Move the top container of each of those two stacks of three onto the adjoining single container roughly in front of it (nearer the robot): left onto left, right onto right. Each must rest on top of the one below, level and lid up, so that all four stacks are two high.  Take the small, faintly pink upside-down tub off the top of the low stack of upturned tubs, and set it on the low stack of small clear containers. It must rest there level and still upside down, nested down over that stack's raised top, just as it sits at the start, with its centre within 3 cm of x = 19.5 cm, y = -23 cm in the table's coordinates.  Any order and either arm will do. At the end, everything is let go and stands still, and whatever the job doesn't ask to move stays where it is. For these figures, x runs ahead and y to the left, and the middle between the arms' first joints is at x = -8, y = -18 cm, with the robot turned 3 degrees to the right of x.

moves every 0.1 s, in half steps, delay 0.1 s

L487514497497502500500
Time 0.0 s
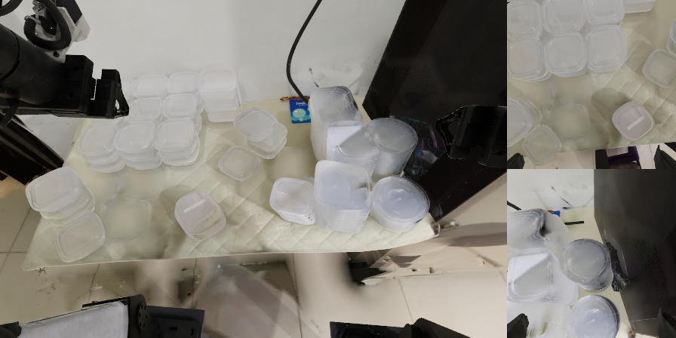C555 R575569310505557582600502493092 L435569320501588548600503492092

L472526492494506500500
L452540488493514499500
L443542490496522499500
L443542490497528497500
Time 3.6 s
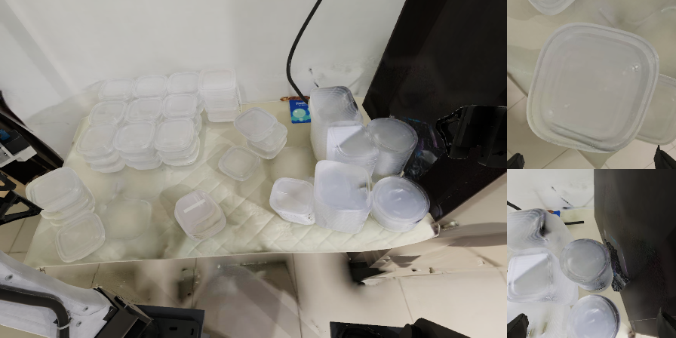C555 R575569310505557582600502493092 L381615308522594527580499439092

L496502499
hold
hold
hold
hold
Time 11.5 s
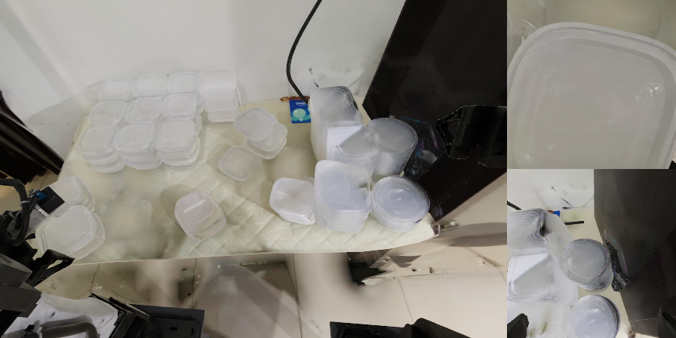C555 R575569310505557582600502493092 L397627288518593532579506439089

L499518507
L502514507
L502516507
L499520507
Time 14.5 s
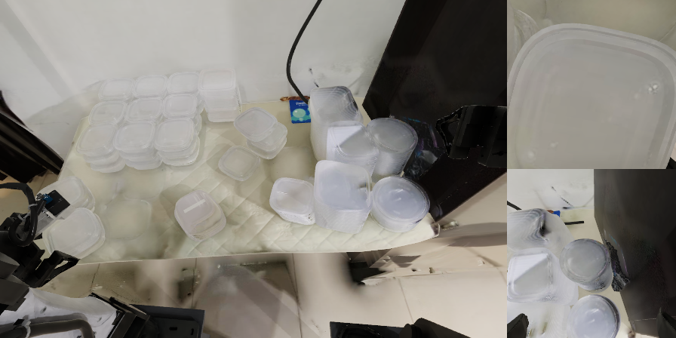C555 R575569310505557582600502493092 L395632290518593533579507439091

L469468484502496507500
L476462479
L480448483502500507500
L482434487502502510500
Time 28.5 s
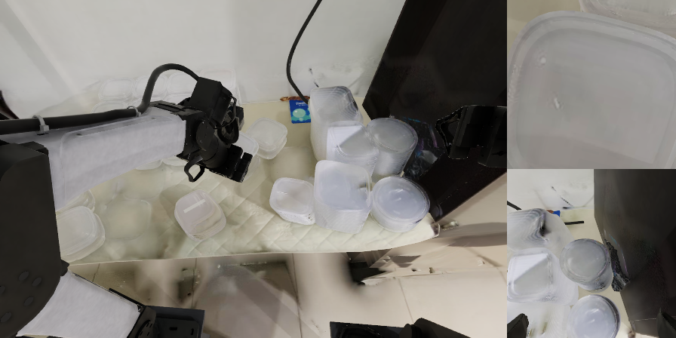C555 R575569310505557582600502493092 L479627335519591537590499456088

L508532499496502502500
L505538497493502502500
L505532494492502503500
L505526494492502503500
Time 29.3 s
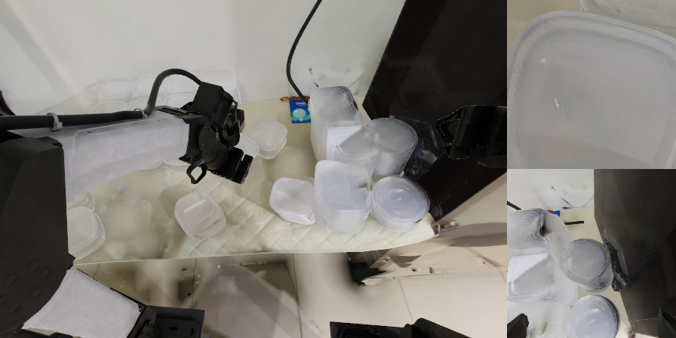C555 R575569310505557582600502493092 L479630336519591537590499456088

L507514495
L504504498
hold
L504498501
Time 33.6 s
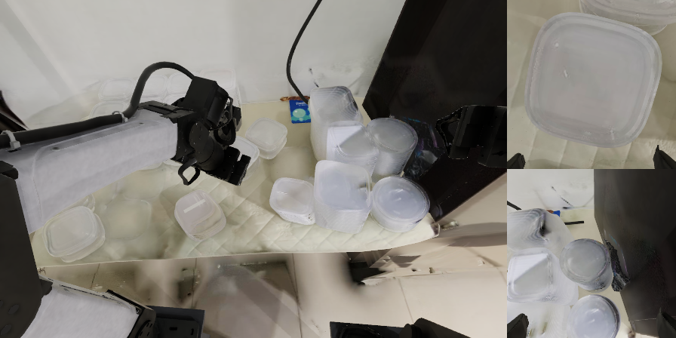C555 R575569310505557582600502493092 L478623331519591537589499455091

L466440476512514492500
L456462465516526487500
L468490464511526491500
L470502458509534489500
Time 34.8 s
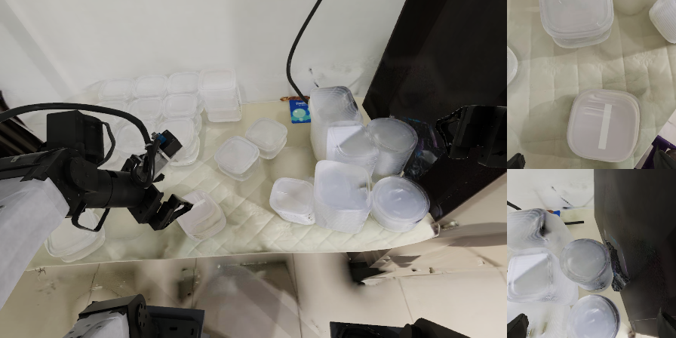C555 R575569310505557582600502493092 L456614311547578541566500425091

L498524475509528487500
L500520482506522487500
L506520490505516488500
L510520495502512489500
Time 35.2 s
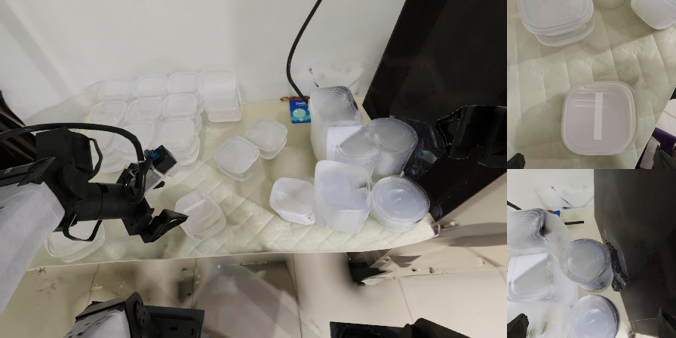C555 R575569310505557582600502493092 L455618307554574539557502418091

L510520498498506490500
L506520500498504490500
L506520500497502492500
L506520500497500492500
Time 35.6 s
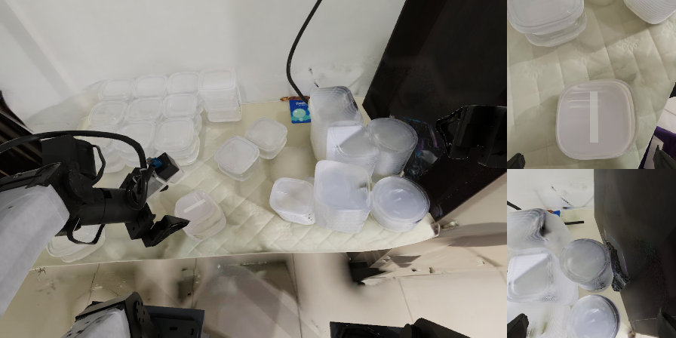C555 R575569310505557582600502493092 L456620307556574538554503416091

L506516500497500492500
L507512498495500490500
L506508500495500490500
L506504500495500490500
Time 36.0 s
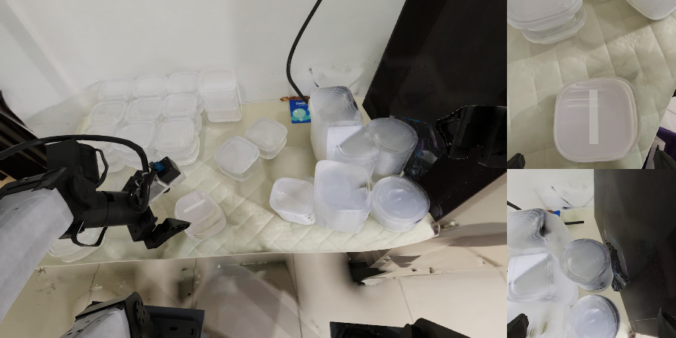C555 R575569310505557582600502493092 L456622307556573538553504415091

L506504500495500490500
L506502500495500490500
L506502500495500490500
L503500500498500493500
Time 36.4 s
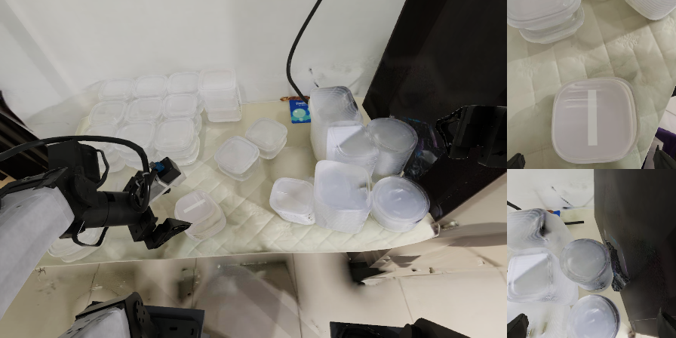C555 R575569310505557582600502493092 L456623307557573537553502415091

hold
hold
hold
hold
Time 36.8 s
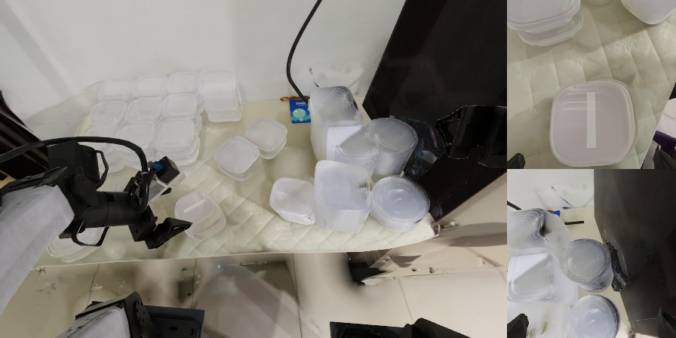C555 R575569310505557582600502493092 L457623307559572537553500415091

hold
L510508503
L522516505
L524524505
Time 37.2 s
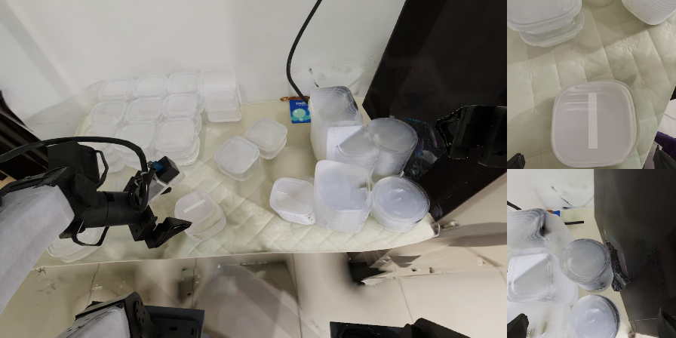C555 R575569310505557582600502493092 L457623308559571538553502415091

L524530502493498499500
L514522502492496501500
L510526501492496501500
L507524504495496503500
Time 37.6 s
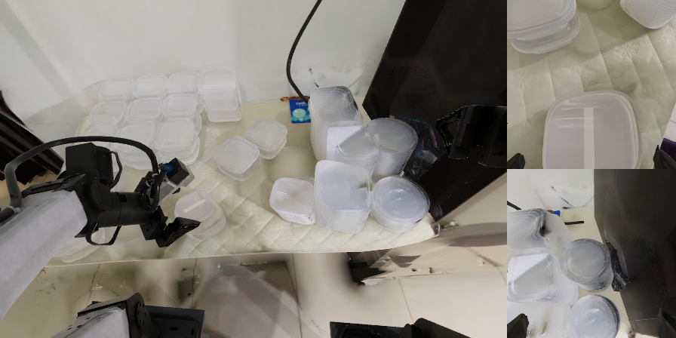C555 R575569310505557582600502493092 L460626309560570538552501415091

L509526502495496503500
L506520500495496503500
L504520501495496503500
L505522504496496505500
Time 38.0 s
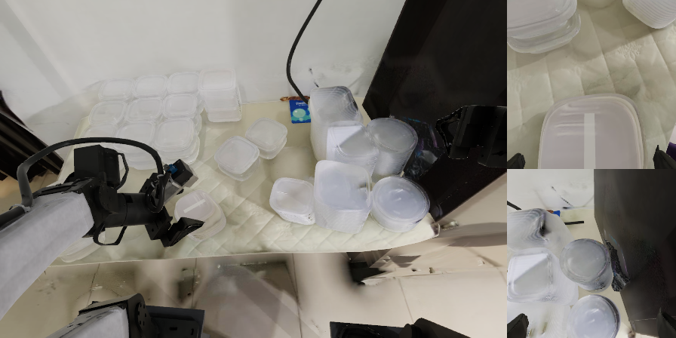C555 R575569310505557582600502493092 L461628310560570538553500415091

L506524502496496505500
L506524500495496503500
L503518500495496503500
L501514498495496503500
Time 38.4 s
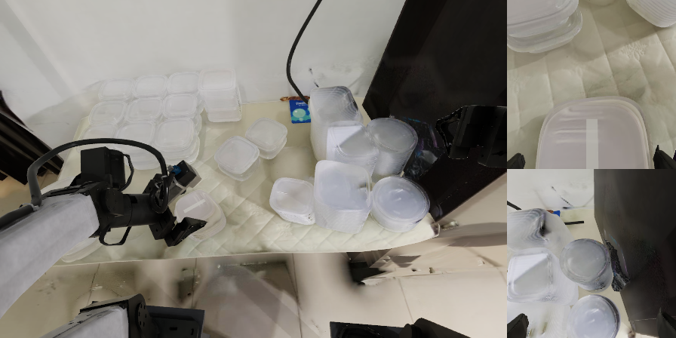C555 R575569310505557582600502493092 L462631311560570538553500415091

L501510498496498505500
L501510498
L501510498
L500508500
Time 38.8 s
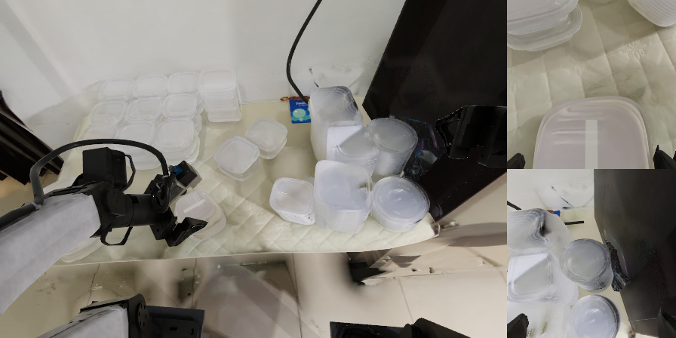C555 R575569310505557582600502493092 L463631311560571538554500416091

L498506499
L498504499
hold
hold
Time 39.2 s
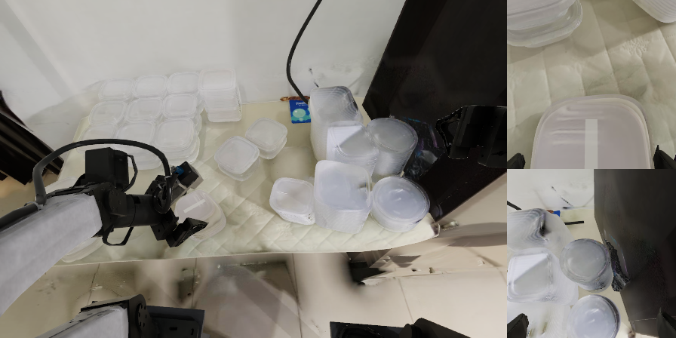C555 R575569310505557582600502493092 L462632311558572537554499416091

hold
hold
L500500500501500498495
L500500500500500500495
L500498500500500500494
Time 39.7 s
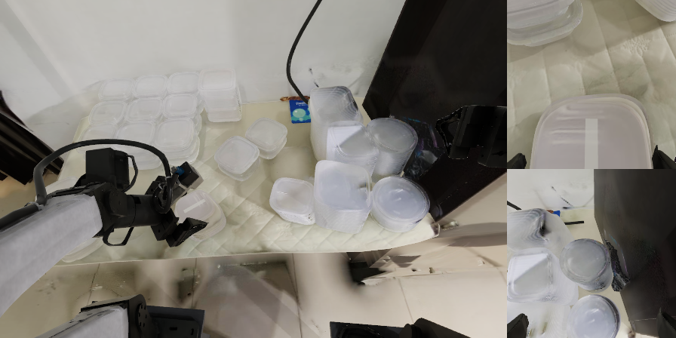C555 R575569310505557582600502493092 L462632311558572537554500416088

L500498500500500500494
L500498500500500500494
L502498501500500500495
L502498501500500500495
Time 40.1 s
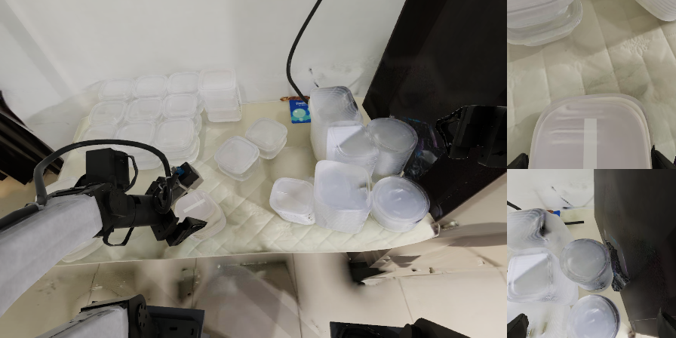C555 R575569310505557582600502493092 L462632310558572537554500416085

L500498500500500500507
hold
hold
hold
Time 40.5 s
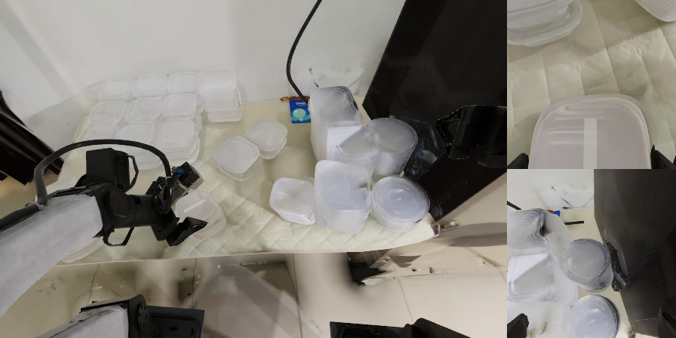C555 R575569310505557582600502493092 L462632310558572537554499416085

L498484511507500501500
L496470523513500500500
L496448523514500502500
L496428523514500502500
L497416521513500500500
L498416517510500501500
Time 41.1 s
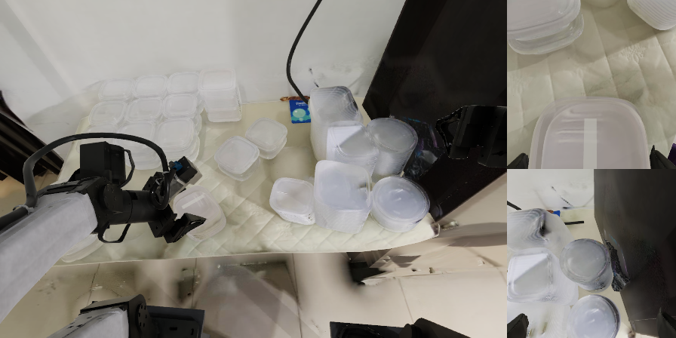C555 R575569310505557582600502493092 L462627311558572538554501416085

L514416517507508501500
L530414518507516501500
L554430523507526501500
L570454523507534501500
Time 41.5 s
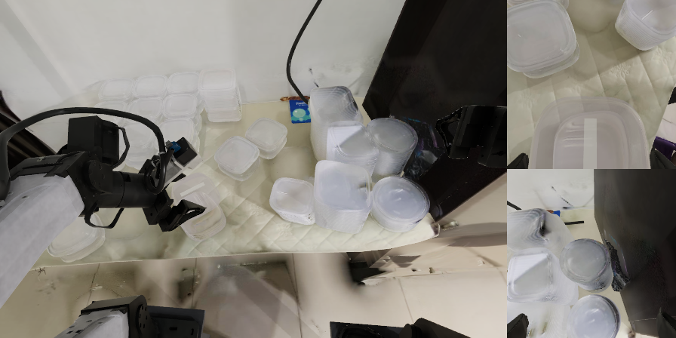C555 R575569310505557582600502493092 L466615312560572535549501413085

L561478518503528500500
L564484515501530498500
L571482519503534500500
L562482519504530498500
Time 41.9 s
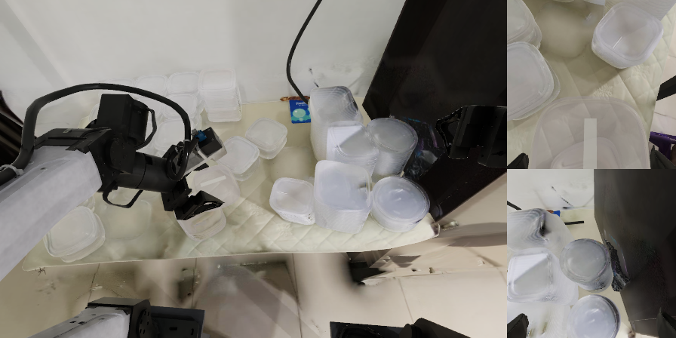C555 R575569310505557582600502493092 L477611314565572524533501406085

L567484518504532498500
L575482517505536497500
L568482516505534497500
L569482515505536497500
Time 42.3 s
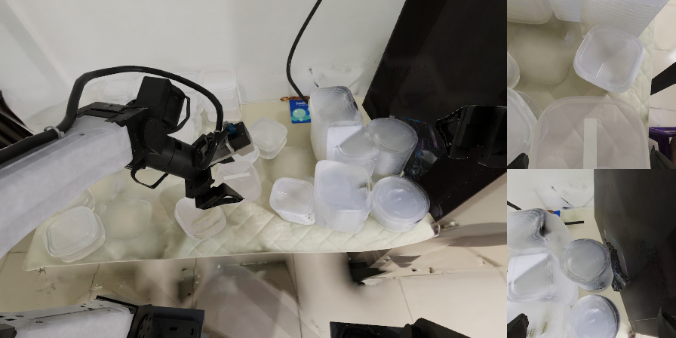C555 R575569310505557582600502493092 L489611316568573511516500401085

L578482517507540495500
L571482516507534495500
L564490508504534495500
L560494504501532496500
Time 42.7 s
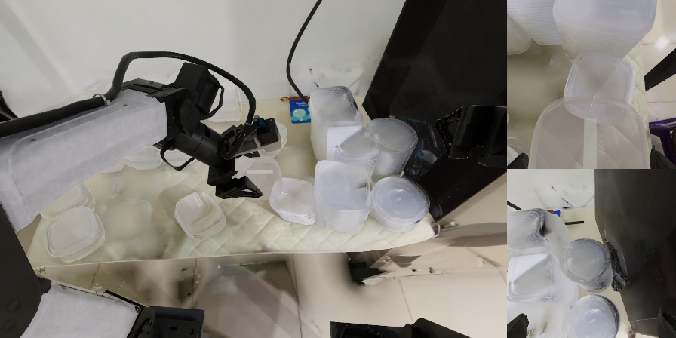C555 R575569310505557582600502493092 L500610317568573499498500400085

L560498504502532494500
L549498505502526494500
L533502505502520494500
L524506505502514494500
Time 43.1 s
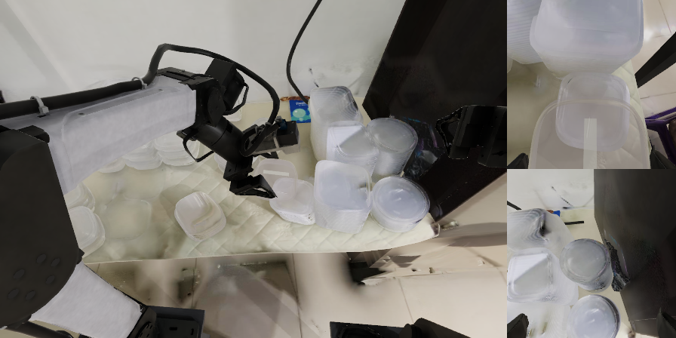C555 R575569310505557582600502493092 L507611317567574489484499401085

L517510504502510494500
L516510503502508494500
L516512503501508493500
L516516500500508494500
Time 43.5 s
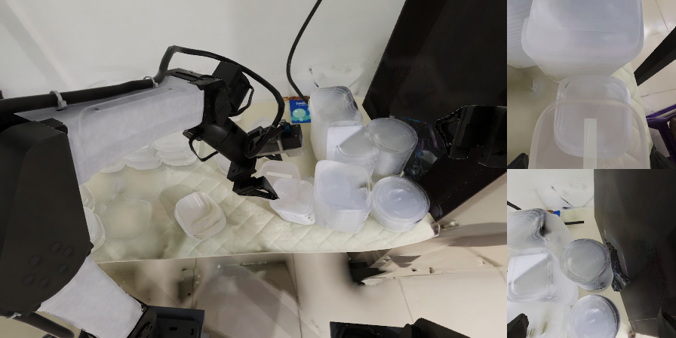C555 R575569310505557582600502493092 L509613317566574487481499402085

L514520499498508496500
L513516498498506496500
L510512498498506496500
L508508497498504496500
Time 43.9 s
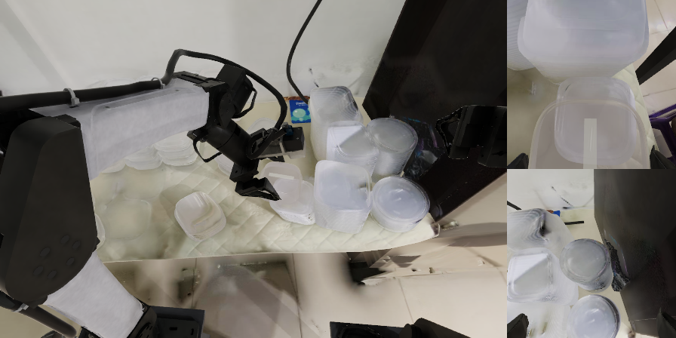C555 R575569310505557582600502493092 L510615317566573486479499402085

L507508498498504496500
L507508498498504496500
L507508498498504496500
L505506497
L504504495
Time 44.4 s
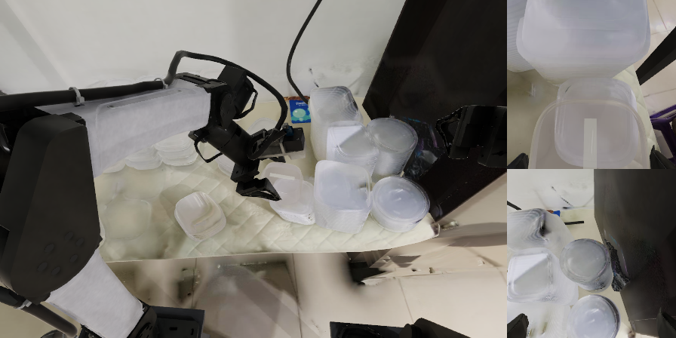C555 R575569310505557582600502493092 L510615317567573485478499402085

L503502497
hold
hold
hold
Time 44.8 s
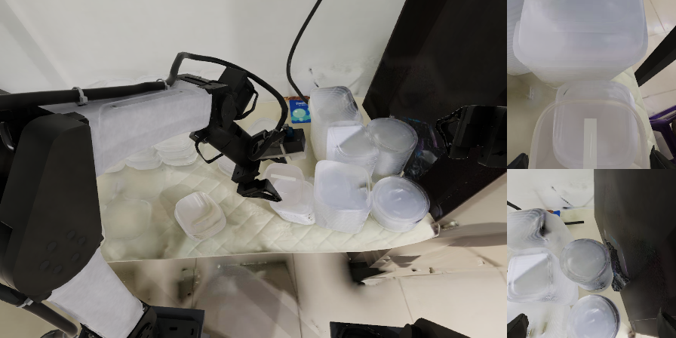C555 R575569310505557582600502493092 L511615317567572484477499403085

hold
L514504496
L529508491
L535516488
L529522488495494503500
L515532495495492503500
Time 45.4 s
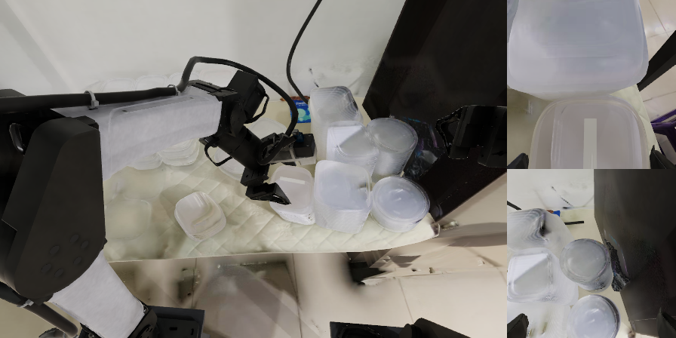C555 R575569310505557582600502493092 L516617316569571484475502403085

L503536500495492506500
L494528500495494506500
L495526503498494506500
L496524505499496504500
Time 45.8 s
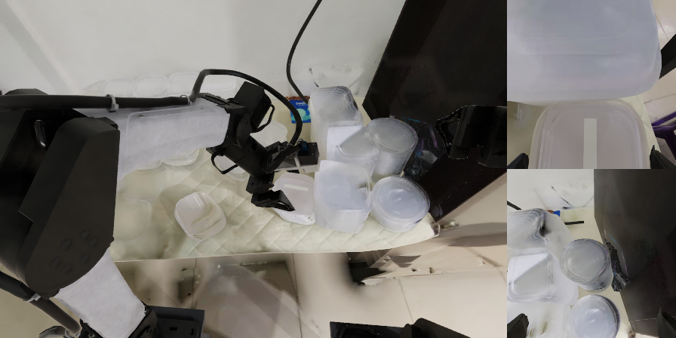C555 R575569310505557582600502493092 L518621315569571483476500403085

L495526503499496504500
L495520503499496504500
L495516503499496504500
L496516505499496504500
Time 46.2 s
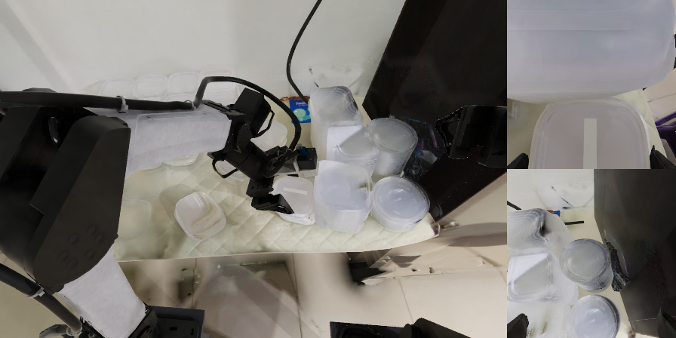C555 R575569310505557582600502493092 L518625314569571483476500403085

L496520505499496504500
L496522505499496504500
L495516503499496504500
L495510503499496504500
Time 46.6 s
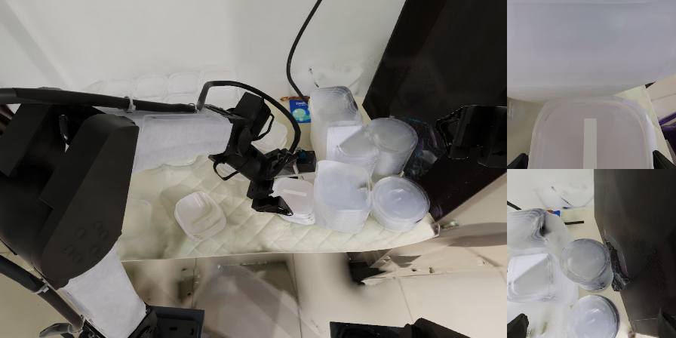C555 R575569310505557582600502493092 L518627315568571483476500403085

L496506505
L496504505
L496504505
L496504505
L496504505
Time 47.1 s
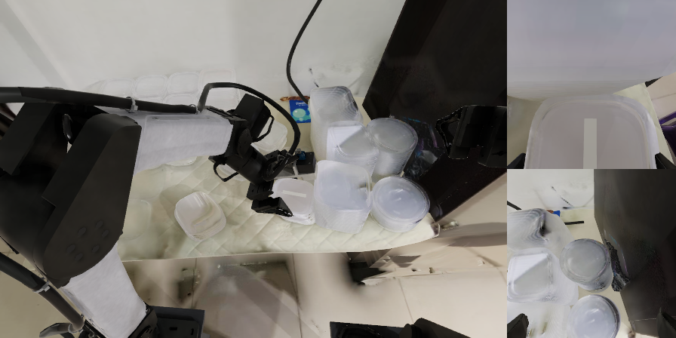C555 R575569310505557582600502493092 L517628314568571483476499403085

L497502503
hold
L499500502500498500514
L500500500500500500507
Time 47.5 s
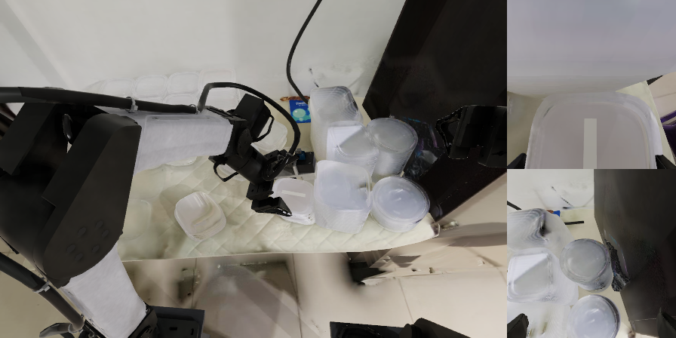C555 R575569310505557582600502493092 L517628315567572484477499403086

L500500500500500500505
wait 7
L502482513505498497500
L506466524511498494500
L503452524511498494500
L504438522512498492500
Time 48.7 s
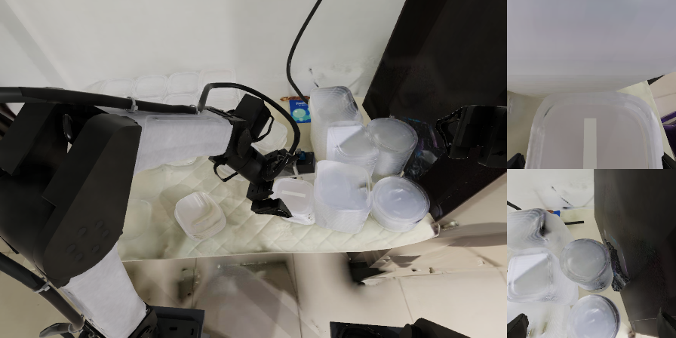C555 R575569310505557582600502493092 L517628315568572484478499403091

L500428524514498493500
L498422524514498493500
L495416524514498493500
L493412523515498492500
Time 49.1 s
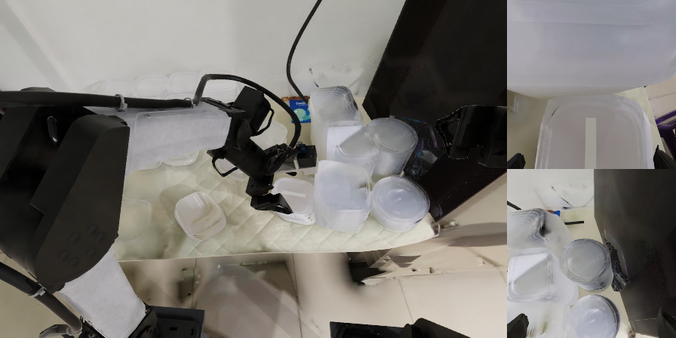C555 R575569310505557582600502493092 L517623315567572484478498402091

L489396522515500492500
L483382520515500492500
L480380517515502492500
L477384512512502492500
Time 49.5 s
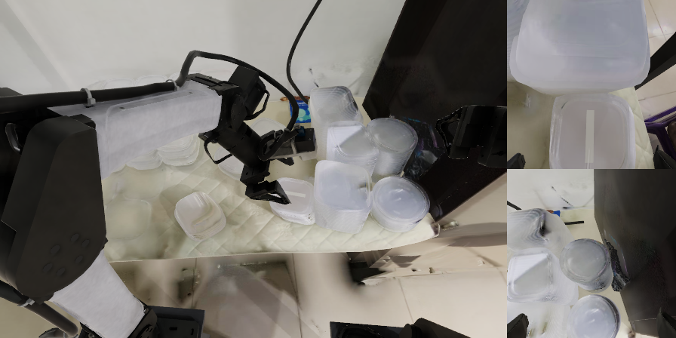C555 R575569310505557582600502493092 L514613316566573483479497402091

L481404507511504494500
L486418507509504492500
L495438506511504491500
L498450509511504491500
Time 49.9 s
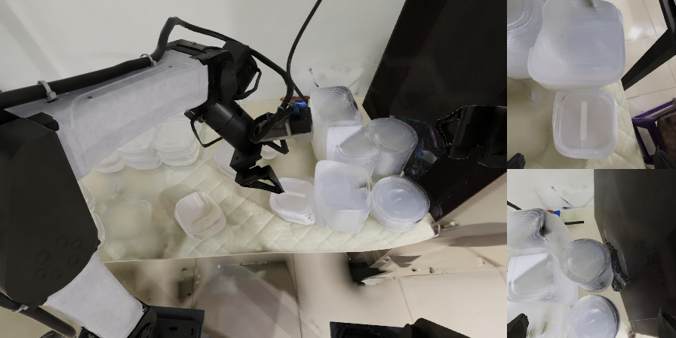C555 R575569310505557582600502493092 L511604316565574482479494402091

L500460506511502491500
L501462508511502491500
L502464507511502491500
L502464507508502491500
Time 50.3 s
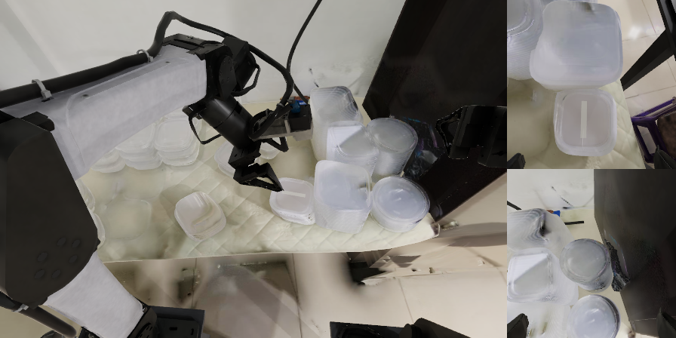C555 R575569310505557582600502493092 L510602316565574482478495403091

L502468504508500491500
L502474501507500492500
L501484498
L500496500
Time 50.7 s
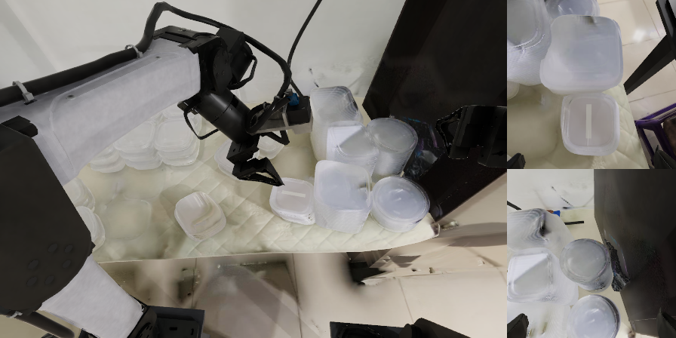C555 R575569310505557582600502493092 L510598316568572484477499403091

hold
hold
hold
hold
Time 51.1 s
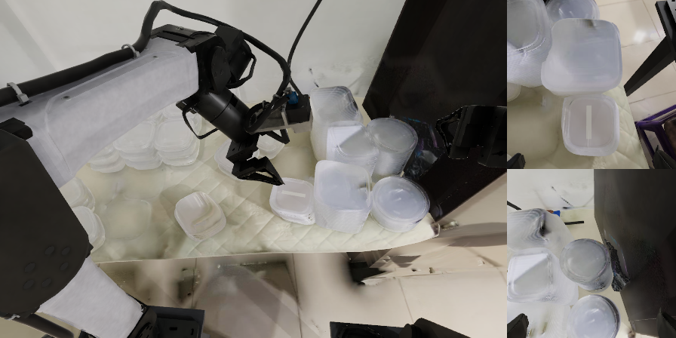C555 R575569310505557582600502493092 L510598316568572484477500403091

hold
hold
hold
hold
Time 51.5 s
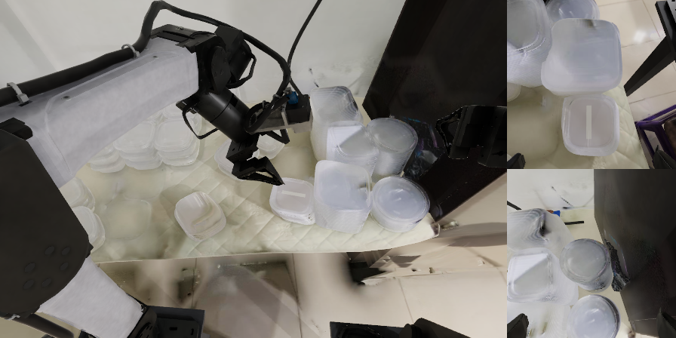C555 R575569310505557582600502493092 L510598316568572484477500403091

hold
hold
hold
hold
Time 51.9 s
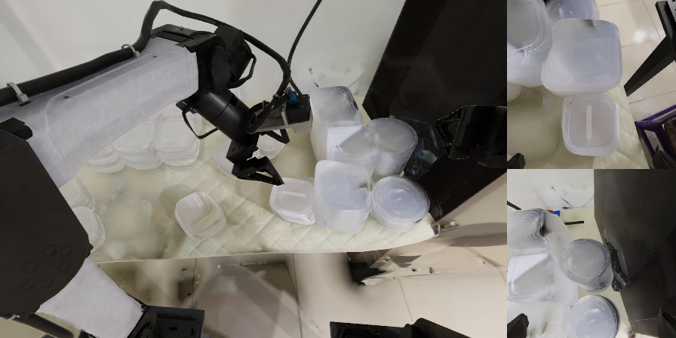C555 R575569310505557582600502493092 L510598316568572484477500403091

done
